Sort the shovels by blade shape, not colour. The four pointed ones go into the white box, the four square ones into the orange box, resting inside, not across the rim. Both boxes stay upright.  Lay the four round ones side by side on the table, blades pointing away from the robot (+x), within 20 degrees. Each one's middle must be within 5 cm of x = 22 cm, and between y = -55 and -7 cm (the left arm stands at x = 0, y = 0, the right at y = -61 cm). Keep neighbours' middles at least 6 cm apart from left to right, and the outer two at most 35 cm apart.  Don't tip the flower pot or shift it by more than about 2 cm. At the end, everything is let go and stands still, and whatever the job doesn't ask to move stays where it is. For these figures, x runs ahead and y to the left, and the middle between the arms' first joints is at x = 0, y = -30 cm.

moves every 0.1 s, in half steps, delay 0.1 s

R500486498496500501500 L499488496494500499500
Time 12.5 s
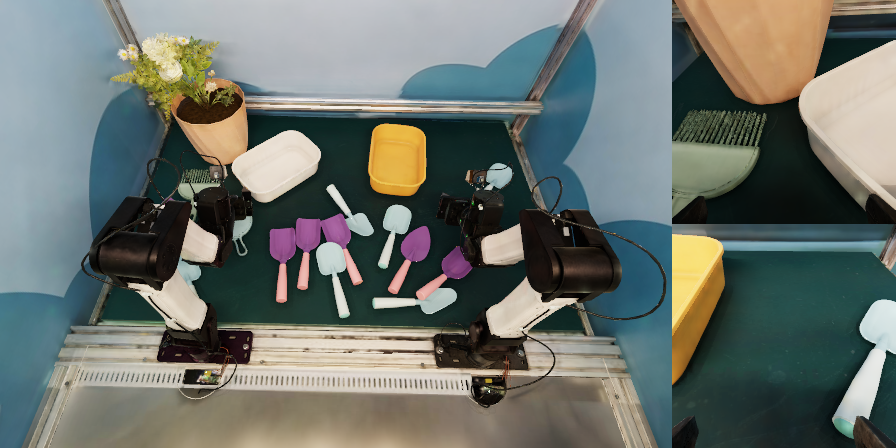C557 R587690394508542591600500491091 L428688398484535592599508514091

R499470494490502500500 L499476494485502499500
R495448485486506501500 L498470480471506498500
R492432481486510501500 L495468470463510498500
R458456458480514500493 L469498427430512489488
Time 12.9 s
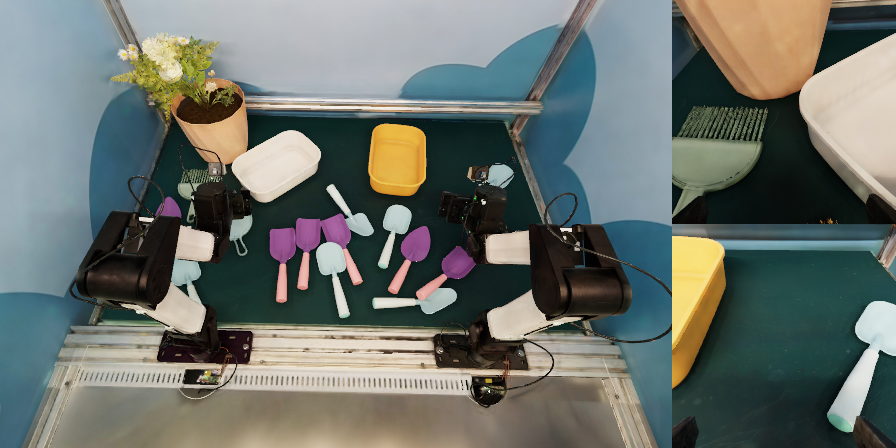C557 R586681392508544590600500491091 L428682396486542590599508512091

R430492436469518499493 L449534384400514482488
R397522417460516497490 L424542363382510475483
R393528409456520494493 L422540354375512471489
R390516410459520493490 L416526357376510470484
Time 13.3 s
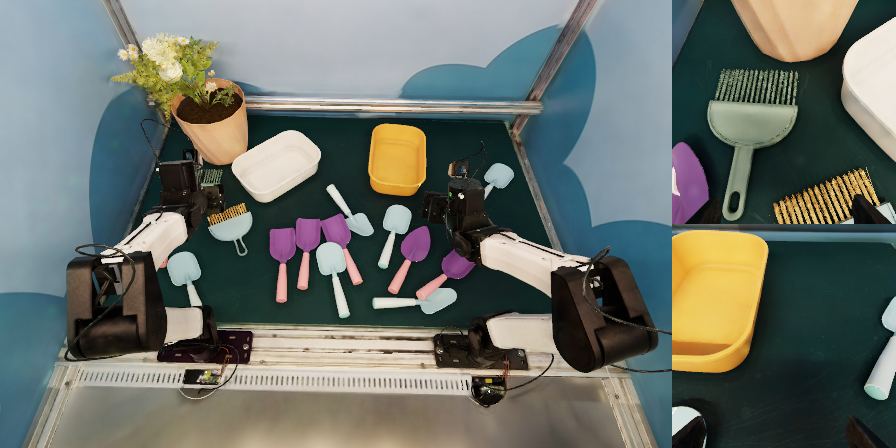C557 R565680382506557582600499494079 L413680385488575566599506512069

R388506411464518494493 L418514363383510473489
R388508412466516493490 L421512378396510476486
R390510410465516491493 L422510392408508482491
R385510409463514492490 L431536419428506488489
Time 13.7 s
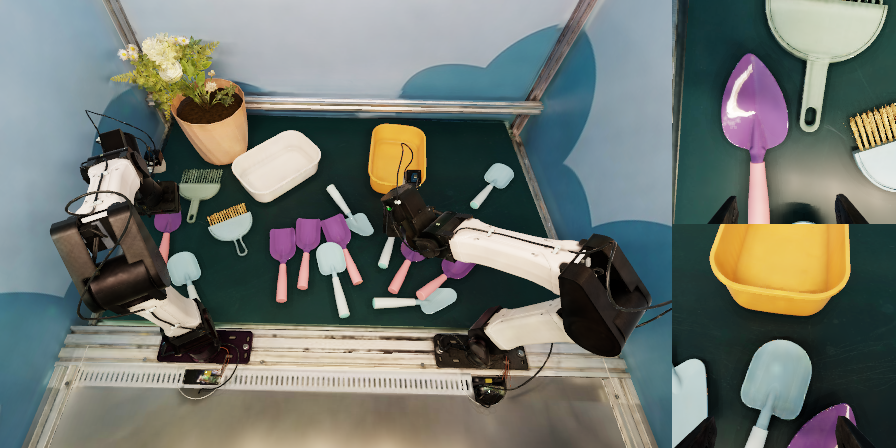C557 R538680370504571571600497498067 L394681374496597522599501513051

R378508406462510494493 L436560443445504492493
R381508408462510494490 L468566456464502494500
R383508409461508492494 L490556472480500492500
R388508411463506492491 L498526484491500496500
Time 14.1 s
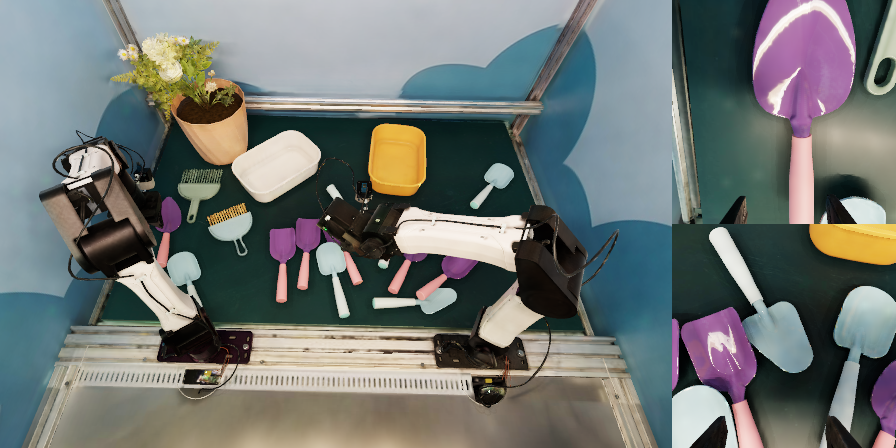C557 R512680357502582558600497501055 L387691368500600500599500512044

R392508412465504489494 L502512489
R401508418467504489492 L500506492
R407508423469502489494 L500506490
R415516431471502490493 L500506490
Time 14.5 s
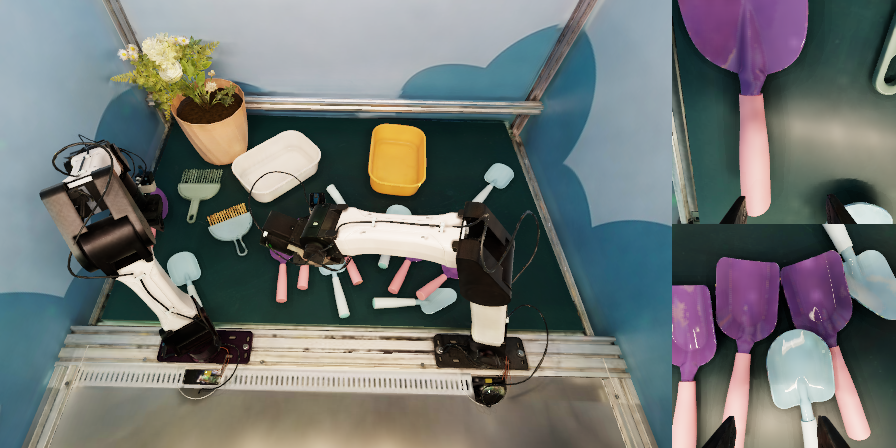C557 R488680345499589545600499503045 L387692367500600500599500512044

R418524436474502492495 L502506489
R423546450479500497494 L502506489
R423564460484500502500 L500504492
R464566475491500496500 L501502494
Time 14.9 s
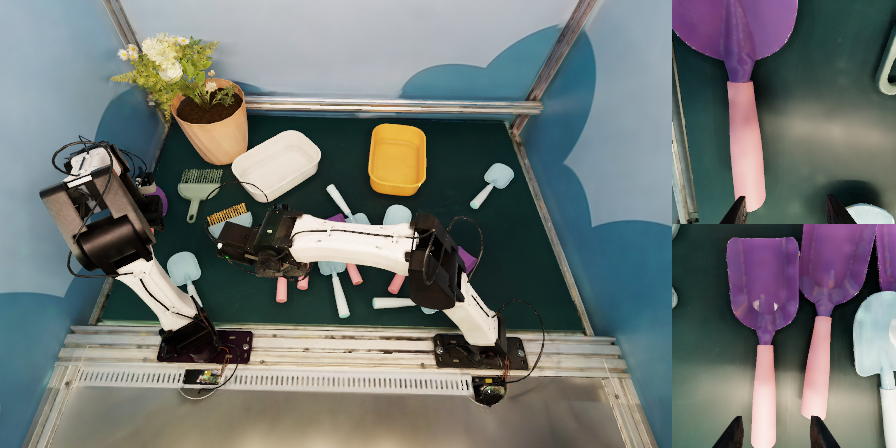C557 R471685338496593535600502505038 L386692367500600499599500512044

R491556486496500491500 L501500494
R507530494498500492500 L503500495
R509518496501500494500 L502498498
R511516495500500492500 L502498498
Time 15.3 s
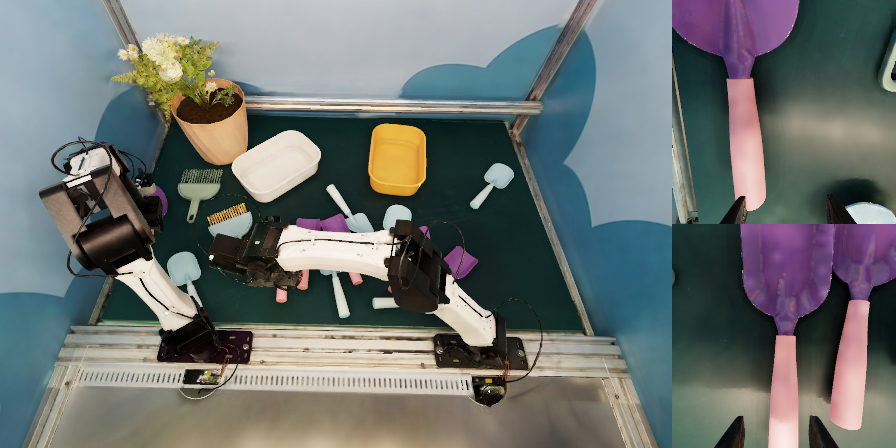C557 R469691337497594533600502505038 L386693367501600498599499512044

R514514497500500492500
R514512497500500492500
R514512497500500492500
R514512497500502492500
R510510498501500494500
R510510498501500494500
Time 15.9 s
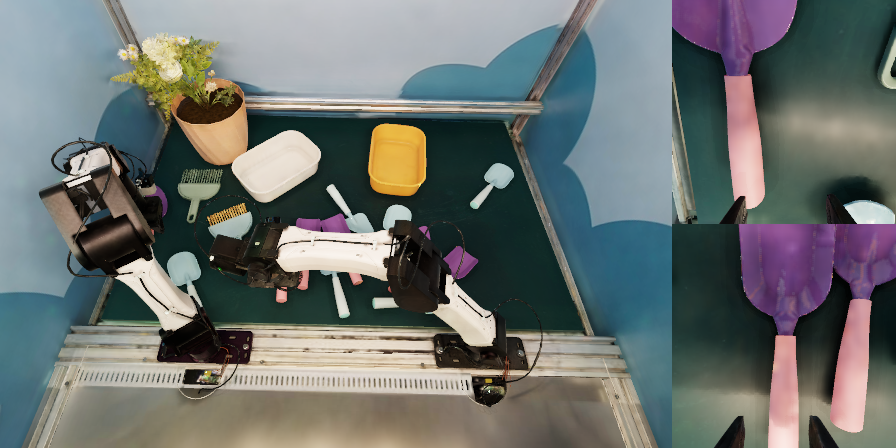C557 R469692336497594533600501505038 L387693366501600498599499512044

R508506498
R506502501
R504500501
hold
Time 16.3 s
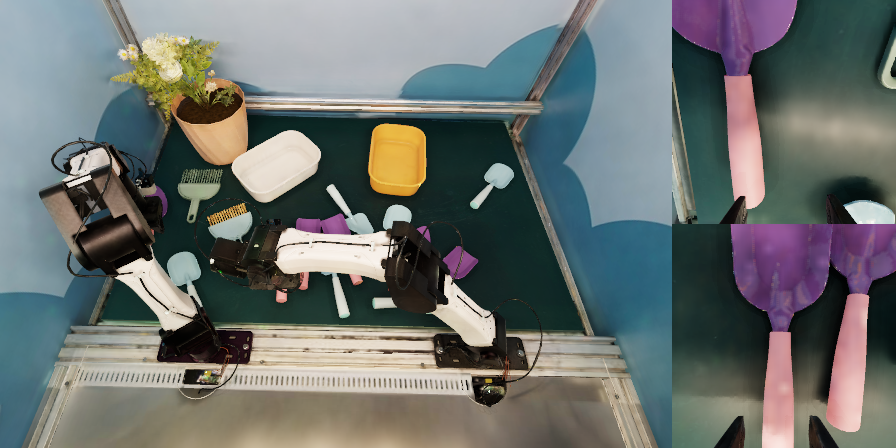C557 R470693336499594533600499505038 L387693366501600498599499512044

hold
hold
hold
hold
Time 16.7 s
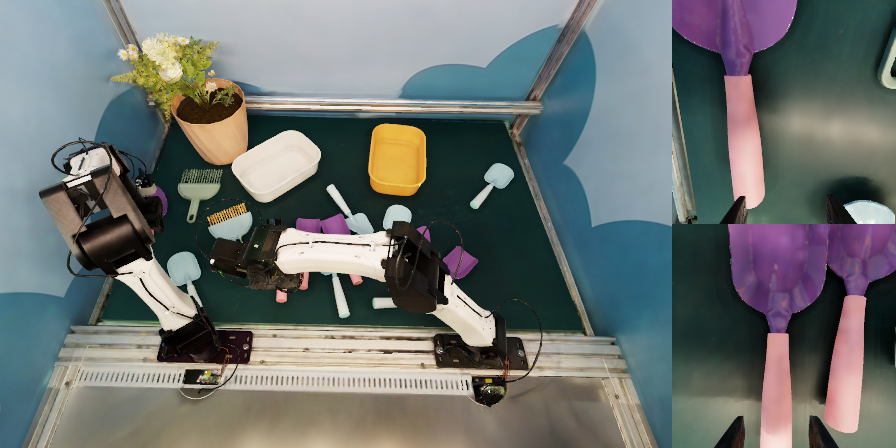C557 R470693336500594534600499505038 L387693366501600498599499512044

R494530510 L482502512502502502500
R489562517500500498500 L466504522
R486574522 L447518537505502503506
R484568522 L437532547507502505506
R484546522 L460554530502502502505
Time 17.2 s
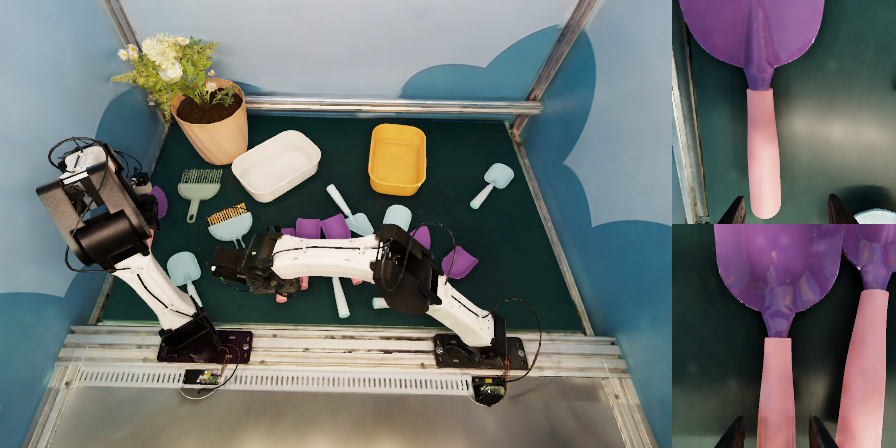C557 R470703336504594533600494505038 L381695369501600498599499512050

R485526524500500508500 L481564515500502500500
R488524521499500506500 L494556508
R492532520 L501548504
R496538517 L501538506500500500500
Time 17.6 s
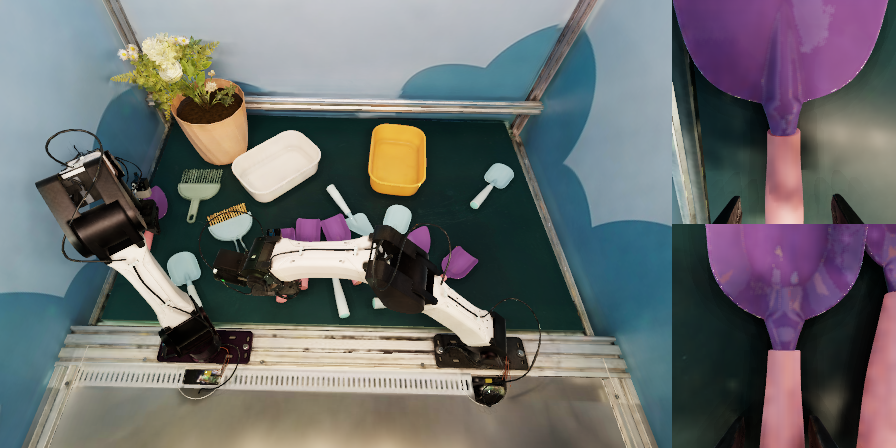C557 R469704337502594534600496505038 L379703369502600497599498512051

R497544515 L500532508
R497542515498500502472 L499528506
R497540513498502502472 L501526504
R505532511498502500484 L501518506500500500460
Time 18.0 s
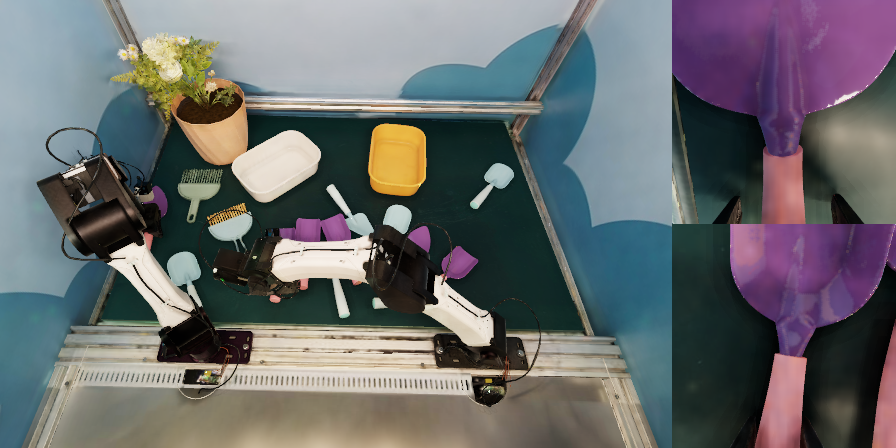C557 R467705338498594535600500506022 L379705370502600498599499512051

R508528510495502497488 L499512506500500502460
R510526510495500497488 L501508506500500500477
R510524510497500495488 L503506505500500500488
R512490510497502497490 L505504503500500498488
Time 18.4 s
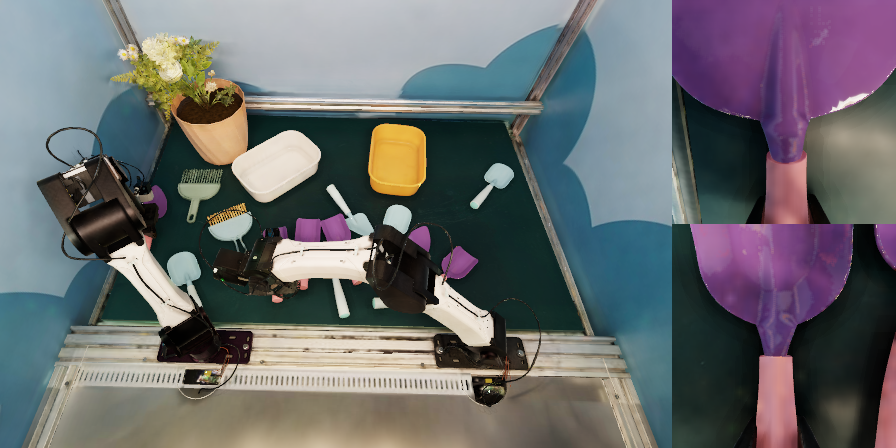C557 R467705338498594535600500506022 L378705370500600498599500512022

R512454510498502498490 L505504503500500498488
R524418507494502493490 L505476503
R533384503493500489490 L504450501500500500490
R519374504494500493490 L509412496498500498490
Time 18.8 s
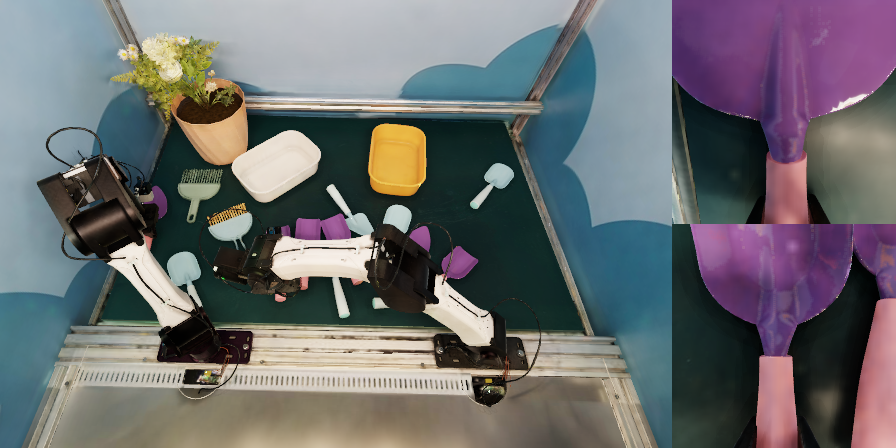C557 R470699338503594534600495505022 L379704370502600497599499512022

R516386500494500491490 L514380491498500498490
R501404504496500501490 L512366491
R489430507498500509490 L513370493
R497470505 L508410498500500500490
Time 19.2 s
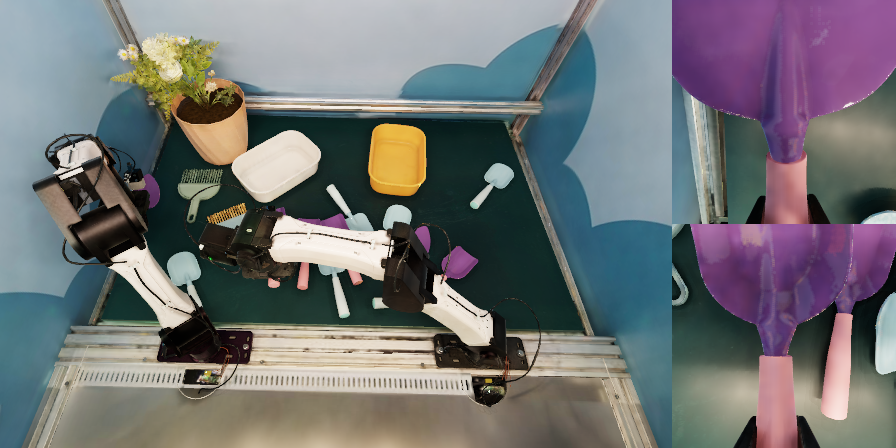C557 R468682339500594535600498505022 L378687371501600498599500512022

R501488504 L503446505502500500490
R498494502 L505474503
R497494505 L503482503
R495492505 L503486505
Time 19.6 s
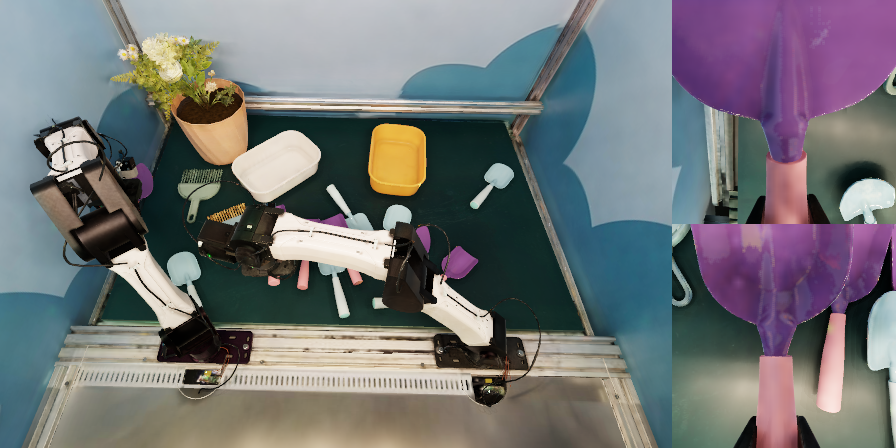C557 R469681339501594535600497505022 L378682370501600497599499512022

R495492505 L502486508
R493492504 L500486508
R494494501 L500486508
R496498499 L502488508
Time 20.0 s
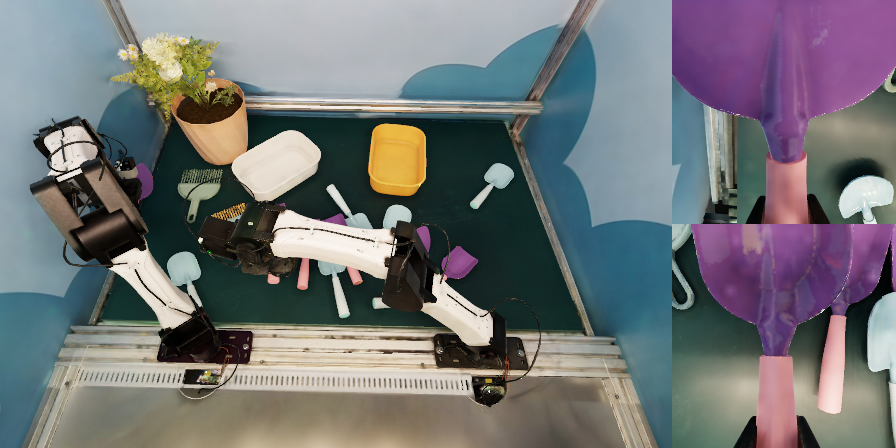C557 R468680340500594534600499504022 L378681371501600497599499512022

L503492505
L503494503
L503494503
L503496503
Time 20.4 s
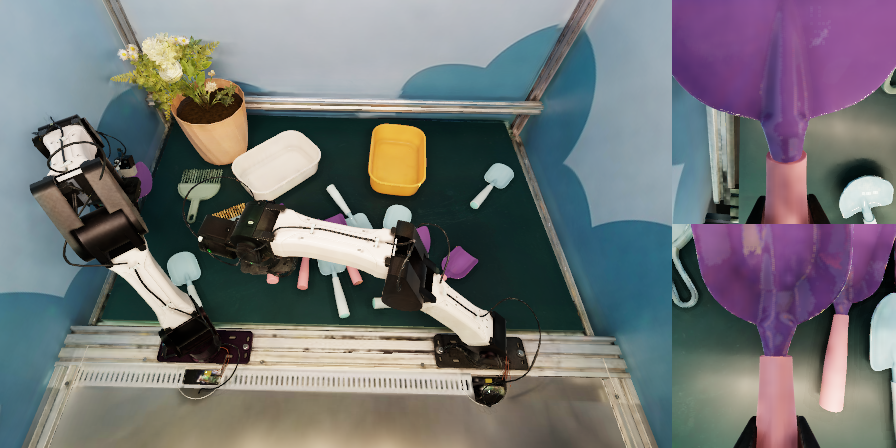C557 R468680339499594533600499505022 L378681371501600497599499512022

L503496503
L500496502
hold
hold
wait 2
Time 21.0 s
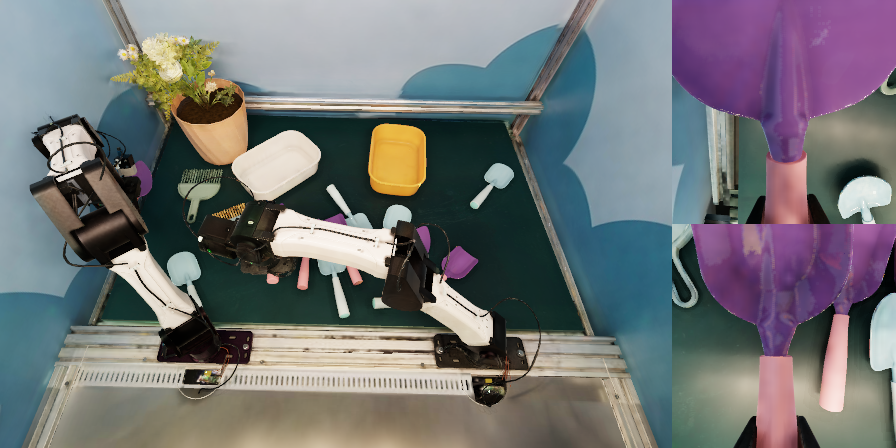C557 R468680339499594533600499505022 L378680371501600498599499512022

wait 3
R508476519503498505490
R517452537504498509490
R542448566505496511490
R559436589506496517490
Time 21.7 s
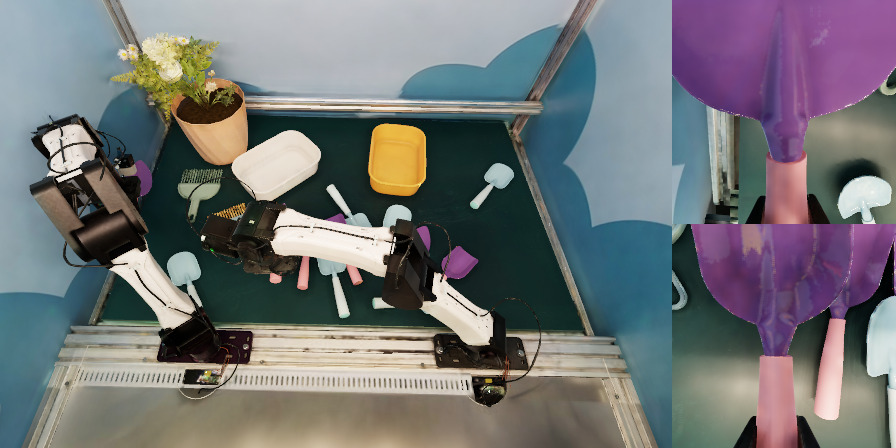C557 R471682343501595533600497506022 L378680371501600498599499512022

R588440609506494517490
R599452619505494515490
R604466624505494513490
R604474626506492509490
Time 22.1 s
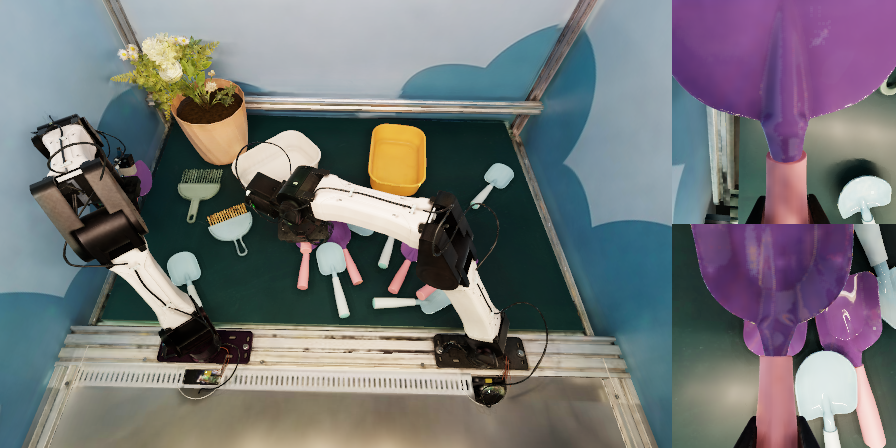C557 R491678362501595532600498502022 L378680371501600498599499512022

R606476624506492509490
R605472622506492509490
R603476629506492509490
R598484636506492507490
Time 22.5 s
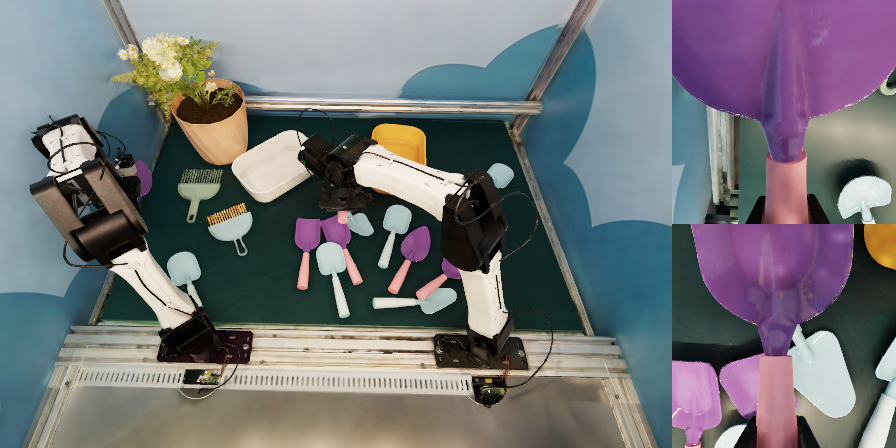C557 R512680383503595531600497499022 L378680371501600498599499512022

R605488628501492506490
R607492621498492502490
R603494620498492502490
R600492617499492504490
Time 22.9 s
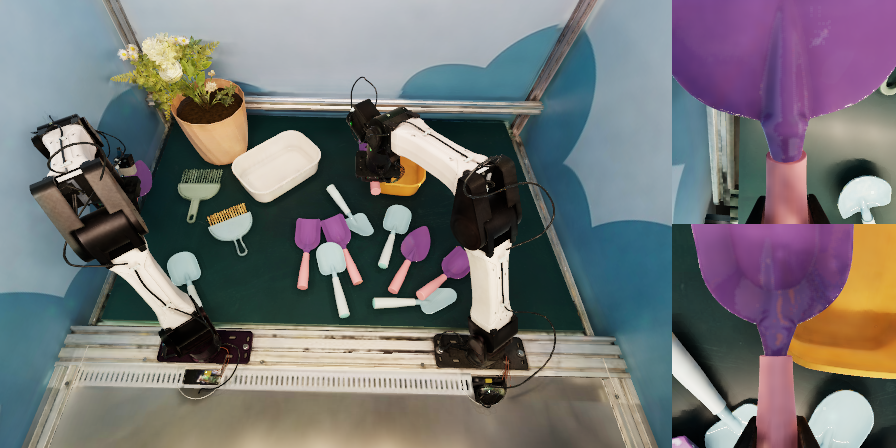C557 R533680405504595530600497496022 L378680371501600498599499512022

R581492613508494506490
R563494609516496509490
R537532574512498508490
R517566549509498504490
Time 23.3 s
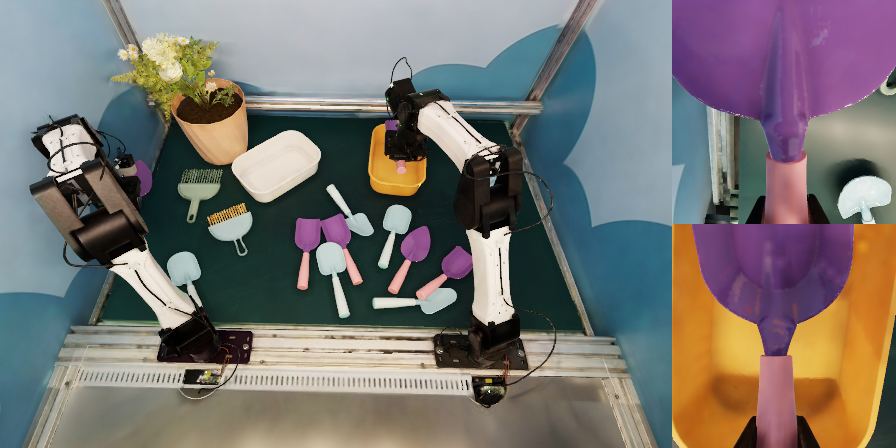C557 R550682421504595532600499493022 L378680371501600498599499512022

R494590528507498505490
R484606518507498505490
R483594514505498505490
R484578512507498505490
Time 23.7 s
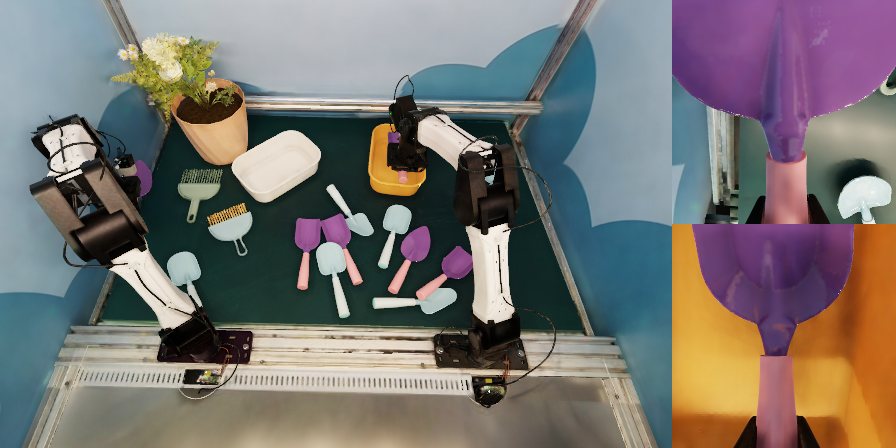C557 R551699421505596529600497493022 L378680371501600498599499512022

R485540514508498506490
R484514510507498505490
R486498509507498505514
R486494509507498505514
